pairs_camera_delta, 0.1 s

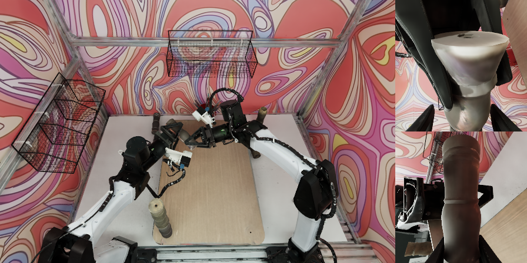R -29 41 731, -95 30 8, 16 24 96, 36. L -69 -2 745, 62 -60 50, -16 52 84, 65. Camera 894, 1 -63 -78

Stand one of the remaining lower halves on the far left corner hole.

R: position x=+1 y=-2 z=+0 rotation rx=+0.7 ry=-0.2 rz=+0.3 grip=-6 | L: position x=-25 y=+26 z=-18 rotation rx=-1.0 ry=+0.3 rz=-0.3 grip=+1
